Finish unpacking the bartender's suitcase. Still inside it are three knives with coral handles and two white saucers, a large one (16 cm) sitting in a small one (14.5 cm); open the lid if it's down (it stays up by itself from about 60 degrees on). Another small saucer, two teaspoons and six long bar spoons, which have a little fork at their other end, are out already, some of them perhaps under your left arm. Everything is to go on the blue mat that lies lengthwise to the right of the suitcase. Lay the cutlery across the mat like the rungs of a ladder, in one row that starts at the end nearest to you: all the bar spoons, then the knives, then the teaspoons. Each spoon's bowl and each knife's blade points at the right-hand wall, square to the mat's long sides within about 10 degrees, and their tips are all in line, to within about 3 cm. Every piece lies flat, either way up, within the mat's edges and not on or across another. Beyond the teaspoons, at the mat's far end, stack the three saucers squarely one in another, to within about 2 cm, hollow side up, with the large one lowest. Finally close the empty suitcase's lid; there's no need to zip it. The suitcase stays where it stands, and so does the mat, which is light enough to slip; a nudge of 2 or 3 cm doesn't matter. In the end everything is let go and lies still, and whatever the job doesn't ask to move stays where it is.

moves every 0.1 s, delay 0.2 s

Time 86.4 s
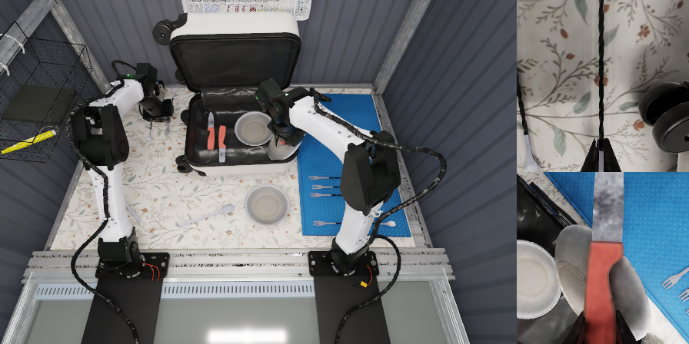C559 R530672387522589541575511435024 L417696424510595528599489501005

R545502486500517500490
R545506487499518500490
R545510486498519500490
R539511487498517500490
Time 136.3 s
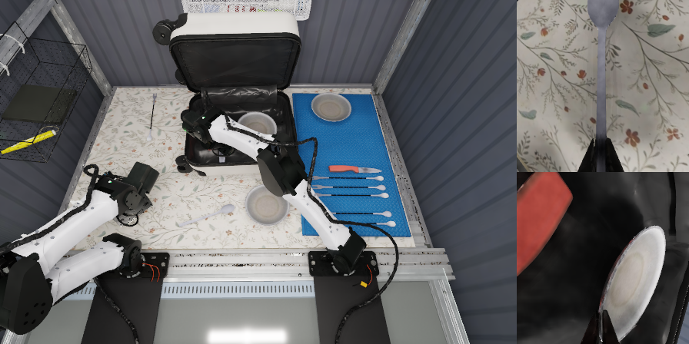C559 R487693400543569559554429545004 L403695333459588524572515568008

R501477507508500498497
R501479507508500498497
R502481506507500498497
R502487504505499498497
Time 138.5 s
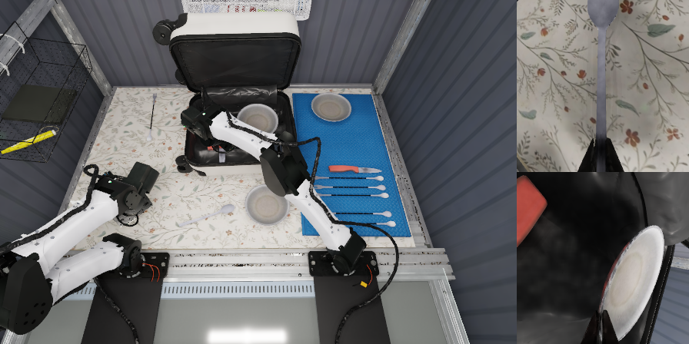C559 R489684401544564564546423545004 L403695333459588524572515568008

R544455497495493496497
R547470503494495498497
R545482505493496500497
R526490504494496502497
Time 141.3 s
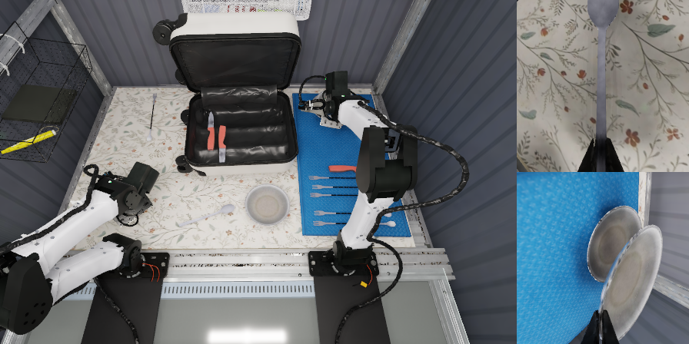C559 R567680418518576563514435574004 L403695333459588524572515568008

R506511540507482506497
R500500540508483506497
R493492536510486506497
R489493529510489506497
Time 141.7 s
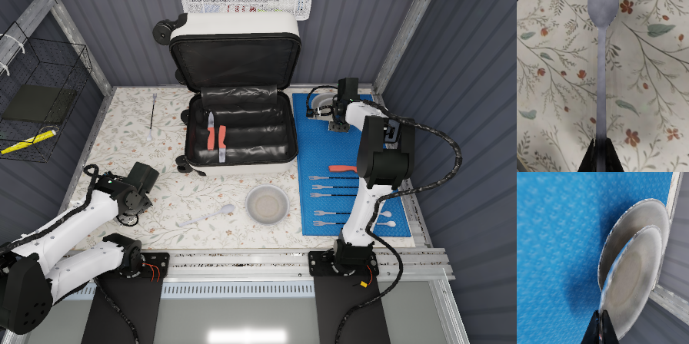C559 R574692423510580559507440580004 L403695333459588524572515568008

R487497523510491506497
R487500521509492506497
R488502519508493506497
R489502517507494506497
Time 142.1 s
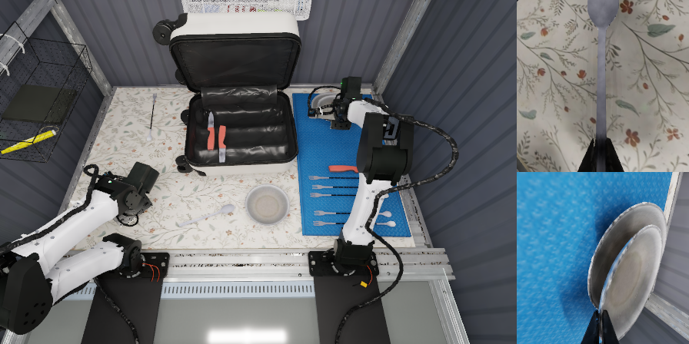C559 R574694426506579561503439579004 L403695333459588524572515568008

R489503515507495506497
R489504514507495506497
R489505514507495506497
R489507514507495506497
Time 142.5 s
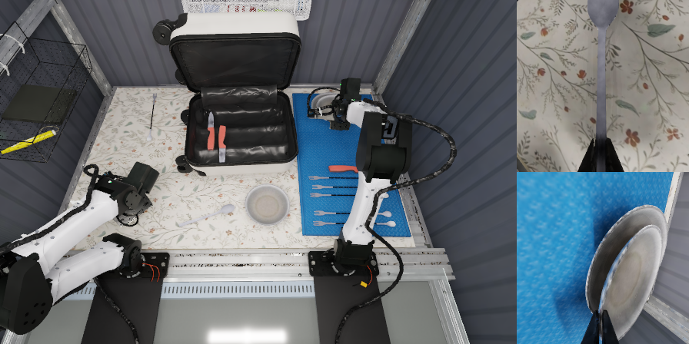C559 R574695427505578562502438578004 L403695333459588524572515568008

R489506513506495506497
R489505511505495506497
R489504510504494506497
R489504509504494506497
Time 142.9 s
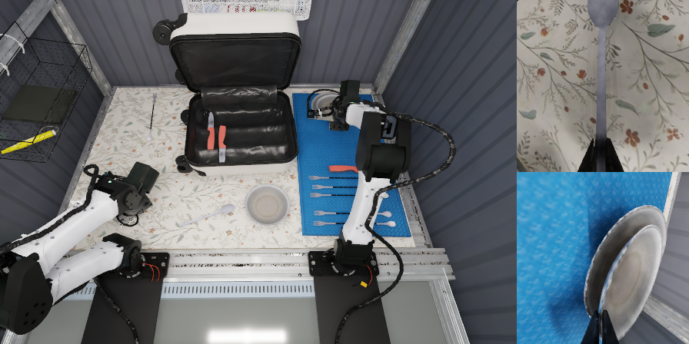C559 R574696428505577564502436577004 L403695333459588524572515568008

R489504509504495506497
R489504509504495506497
R490503508503495506497
R491503505502495505497
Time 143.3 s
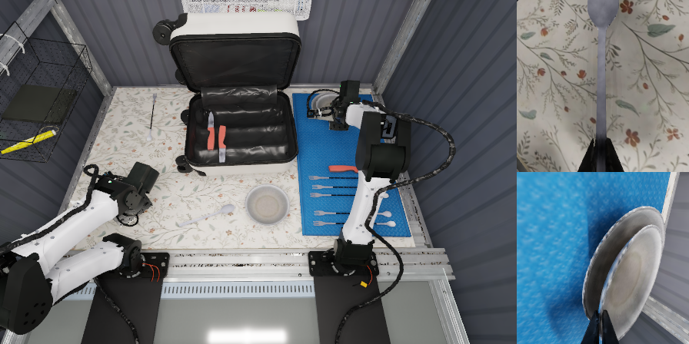C559 R574696429505576565502435576004 L403695333459588524572515568008

R493503502500497504497
R495503500499498503497
R496503498
R497503498
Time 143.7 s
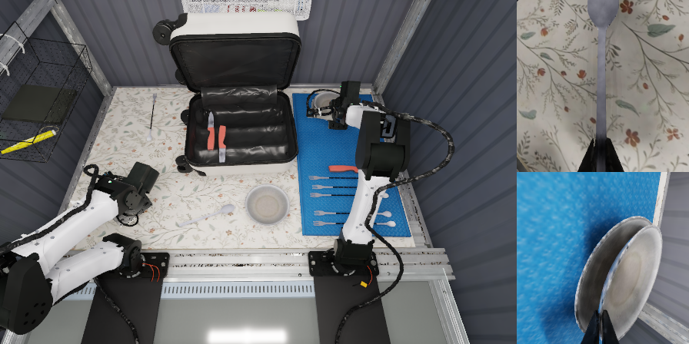C559 R572696431500574567502433574004 L403695333459588524572515568008

R498503498
R499503498
R500503497
R500502498
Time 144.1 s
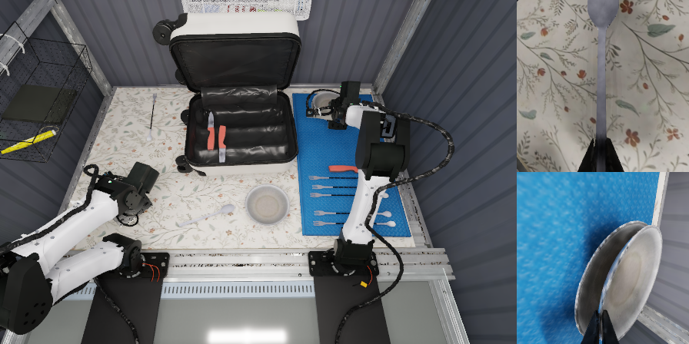C559 R572697432498574568502432574004 L403695333459588524572515568008

R500502498
R500502498
R501502498
R501502498
R500502498
R500502498
R501503498499500500516 L505496501501504500492
R501503498499500500516 L510492502501507499492
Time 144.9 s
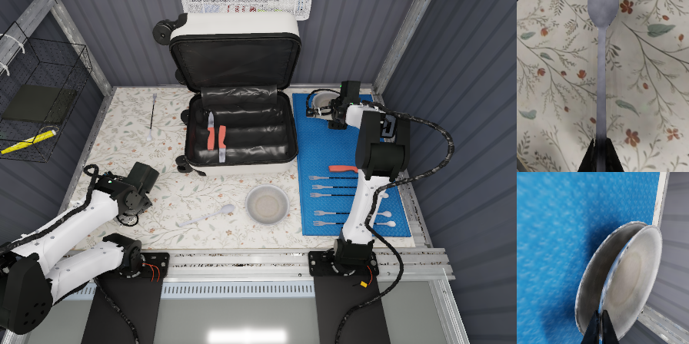C559 R572696431498574567502433574004 L403695333459588524572515568008

R501498494500500500513 L516487503501511499492
R501489492 L519482504501513499492
R501486482 L524479505502516499492
R501482472 L525478503502517499492
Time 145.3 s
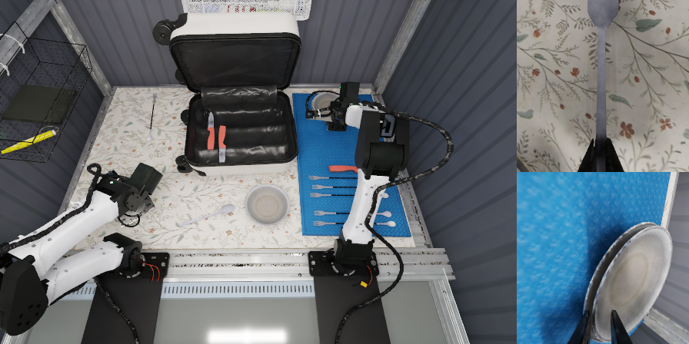C559 R571699430498576565502435576019 L406694333461588528577515562008

R497473470502504504500 L527478501501517499492
R494462475503508508500 L527477501501517499492
R489456479503513514500 L529476501501517499492
R485459478502517518500 L530476501502518499492
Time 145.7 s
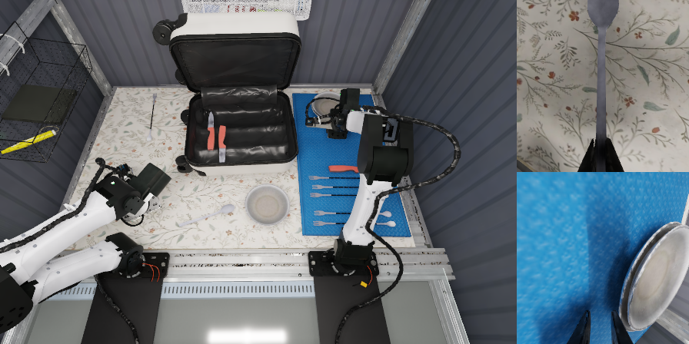C559 R571700421497579561505439579019 L415687335469587538588512546008

R479465475499518520508 L532477500502518500492
R474469474498519521508 L533479499502518500492
R472469474497519522512 L535480499502518500492
R473469474497520522508 L535480499502518500492
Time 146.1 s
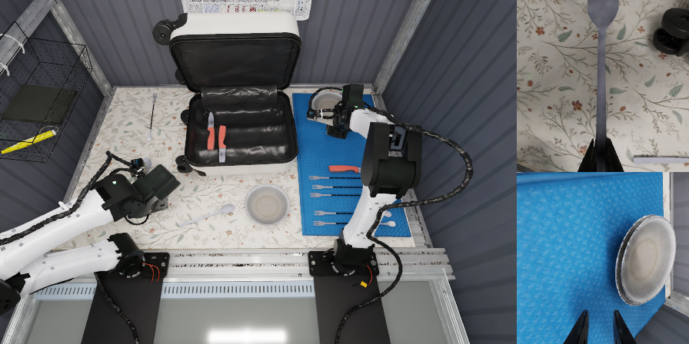C559 R567690414495580560526443578025 L426680335480587545596509526008

R473470474497521521512 L538481500502518500492
R472471474497521520508 L539483499502518500492
R470473473496522520512 L542486499502519500492
R471473473496522519508 L545487498502520500492
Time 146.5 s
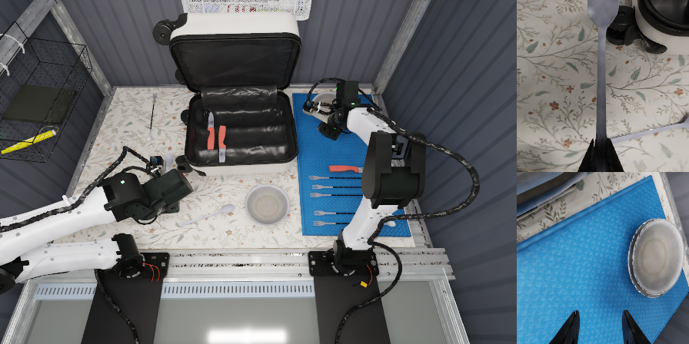C559 R559684407490582556550455574040 L438675334490587549599508506008

R482479481498517513500 L533490500503514499492
R483479482499518512500 L536491500502515498492
R482479481498520512500 L539493499501516497492
R485479485500516509500 L535492499501514497492
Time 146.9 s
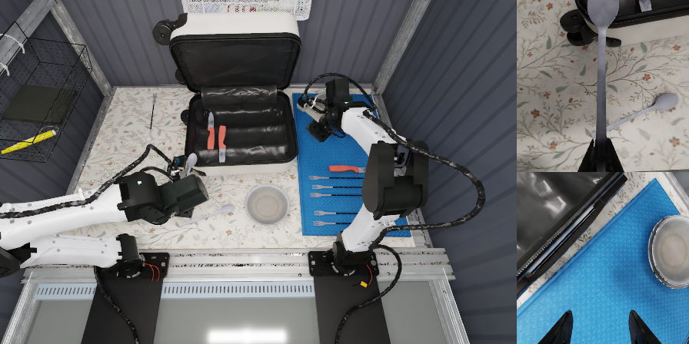C559 R550679400486584552569470566049 L450673332497587550599511487008

R482478483499518509500 L540494497500516496492
R482477483498520510500 L544495495500517497492
R485479487500516507500 L537496496500514497492
R482475487500518508500 L541496496499515496492
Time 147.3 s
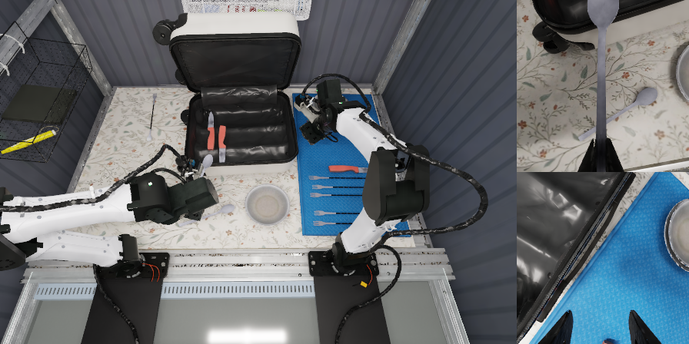C559 R543678394486587548580482557049 L458673331503586550596512474008

R481473487500521508500 L542497495498516496492
R474473483498523509500 L548498494498519497492
R472475480496524509500 L550499493498520496492
R474477478494525509500 L545500493498518496492
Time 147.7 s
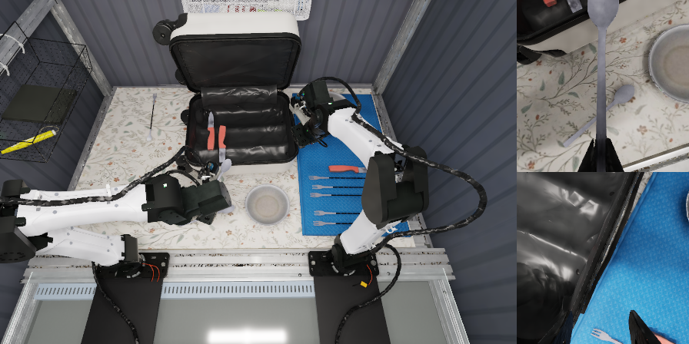C559 R536677388487590542589492545049 L469674330509587548591513460008

R475480476492526508500 L541499494497517496492
R476483474490526507500 L531497496498513496492
R476487473488525506500 L522495497499509495492
R478490471486525505500 L515493498500505495492
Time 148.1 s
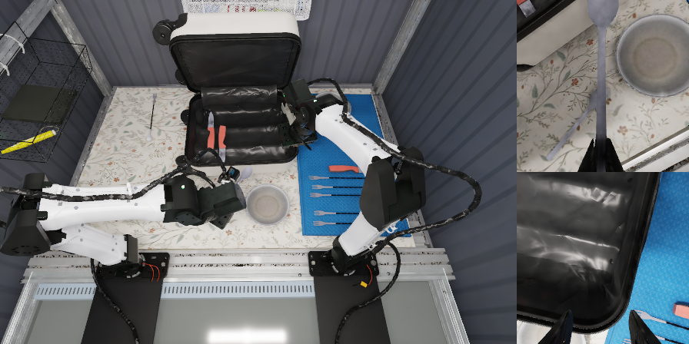C559 R525672381486593535596504527049 L479676328515589543583513446008

R479490469485524504500 L513493498500503495492
R479488466484524504500 L512493499500503496492
R478486464484523503500 L512493499500503495492
R478486461482523503500 L510494499500502496492
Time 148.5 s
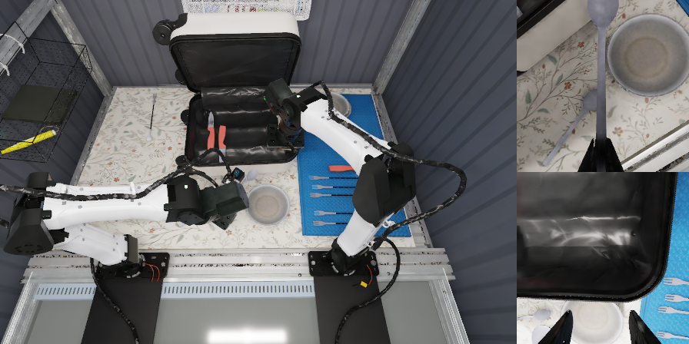C559 R517670372489597523599510504049 L481676328517589542581512443008

R478487459481523502500 L507496499500501497492
R479490459481524501500 L504498500
R479492459481524501500 L502499500
R480496463482525500500
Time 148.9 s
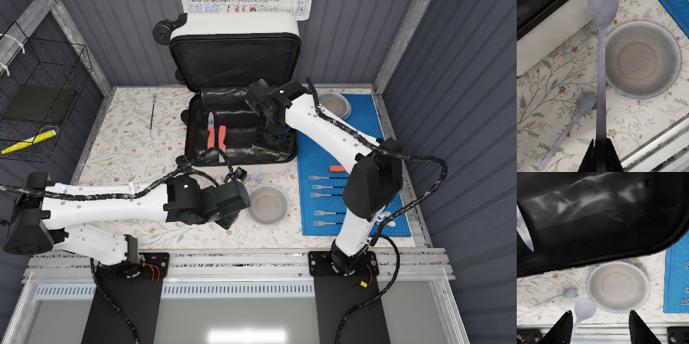C559 R508667362489599507598512482049 L483675328521588542580509441008

R480499466483525500500
R481505475485524499500
R481509482486522498500
R487510489491515499500
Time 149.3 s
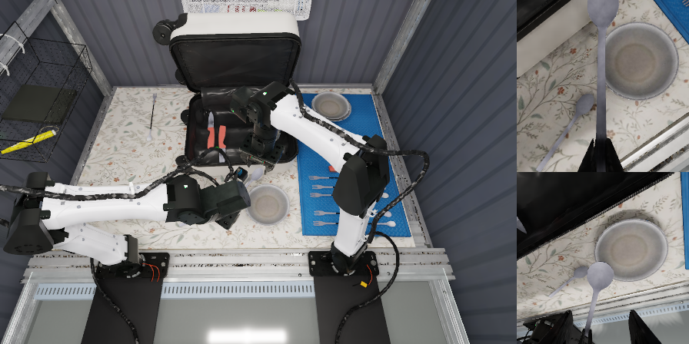C559 R501667351489599491591506459049 L484675328521588542580509441008

R492509493496509500500
R496509494499504501500
R497511495
R497510496
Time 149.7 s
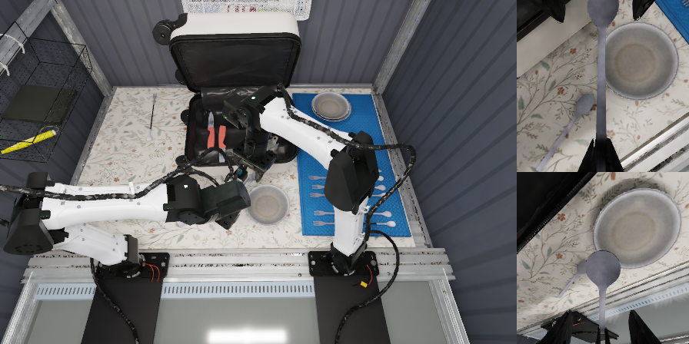C559 R497671348489598483584499445049 L484675328521588542580509441008

R496507498503500502500
R497507498503500502500
R497506498503499502500
R498505498503499502500
